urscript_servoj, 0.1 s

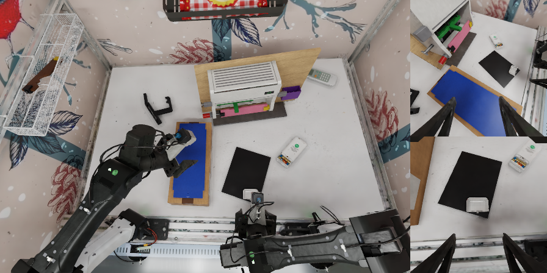R joints 101 88 49 -62 36 107, 59 -91 63, 61 -3 -79, -4 -100 1, 76. L joints -25 56 48 -37 26 23, 224 116 199, 39 -66 -64, -86 -50 0, 71. Camera 0 5 853, 39 8 -92, 3 -100 -8
servoj([1.7636, 1.5350, 0.8494, -1.0784, 0.6325, 1.8625]) # right
rq_move(47) # right
servoj([-0.4408, 0.9791, 0.8453, -0.6511, 0.4575, 0.4074]) # left
rq_move(61) # left

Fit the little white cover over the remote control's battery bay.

servoj([1.7341, 1.5335, 0.8298, -1.0384, 0.6774, 1.8361]) # right
rq_move(48) # right
rq_move(59) # left
